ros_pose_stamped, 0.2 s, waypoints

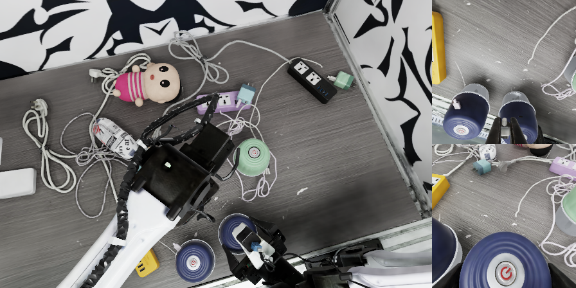R 134 -63 98, 74 39 -54, 48 -87 3, 82. L 227 23 180, 0 1 -100, 48 -88 -1, 10. Camera 147 -4 772, 30 -9 -95, -26 -96 1
right_pose: {position: {x: 0.1341, y: -0.0632, z: 0.0980}, orientation: {x: -0.849, y: -0.226, z: -0.466, w: 0.107}}
right_gripper: {position: 0.0819}
left_pose: {position: {x: 0.2274, y: 0.0225, z: 0.1799}, orientation: {x: -0.969, y: -0.246, z: 0.001, w: 0.003}}
left_gripper: {position: 0.0101}

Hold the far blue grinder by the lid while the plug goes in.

right_pose: {position: {x: 0.1336, y: -0.0619, z: 0.0999}, orientation: {x: -0.849, y: -0.223, z: -0.466, w: 0.114}}
right_gripper: {position: 0.0416}
left_pose: {position: {x: 0.2274, y: 0.0225, z: 0.1800}, orientation: {x: -0.969, y: -0.245, z: 0.001, w: 0.004}}
left_gripper: {position: 0.0000}
